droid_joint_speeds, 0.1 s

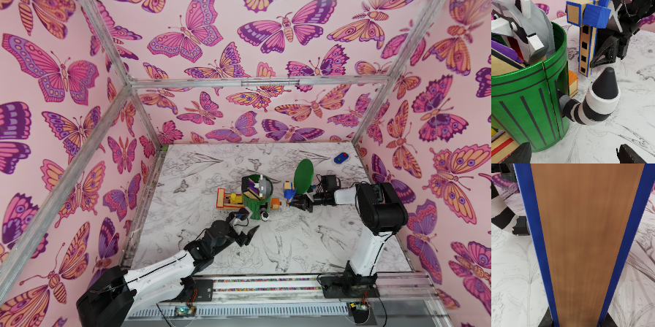R joints 2 113 49 1 -78 -62, 330 -128 69, 6 98 -18, 100 -7 -1, 31. L joints -50 57 15 22 -1 0, 211 56 135, 61 -72 -33, -76 -65 0, 70. Camera -105 73 888, 62 0 -78, -2 -100 -1

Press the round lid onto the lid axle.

[0.01, -0.03, -0.06, 0.18, 0.01, 0.15, 1.00, 0.00, 0.00, 0.00, 0.00, 0.00, 0.00, 0.26]
